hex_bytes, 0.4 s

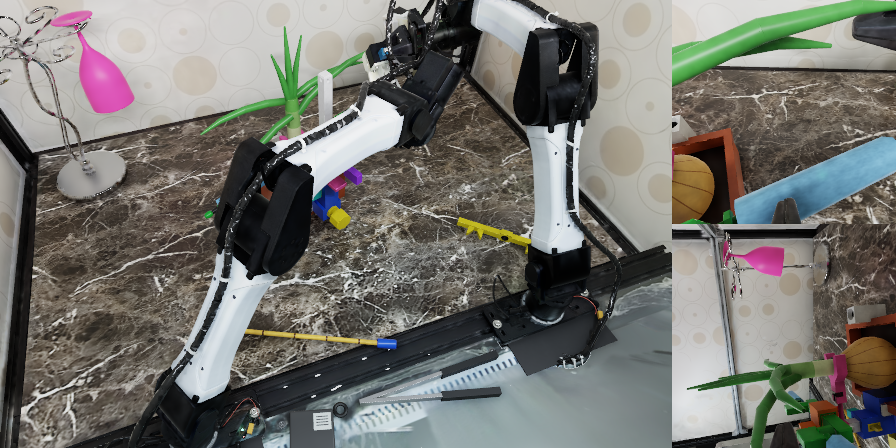R 76 469 790, -97 18 -18, 17 98 3, 0. L 61 516 678, -31 47 82, 93 -1 36, 0. Camera 730, 0 78 62, 100 0 0

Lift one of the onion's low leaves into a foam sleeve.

800800800800800800FFF8307AD84C7F980480DFFF
